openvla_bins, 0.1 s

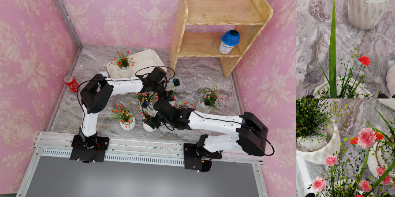R -2 94 849, -63 4 78, 49 -76 43, 66. L 138 -22 928, 74 29 61, 8 86 -51, 65. Camera 902, 1 -49 -87

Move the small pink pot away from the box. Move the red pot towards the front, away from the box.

128 128 128 129 128 128 184 128 128 128 127 128 129 183
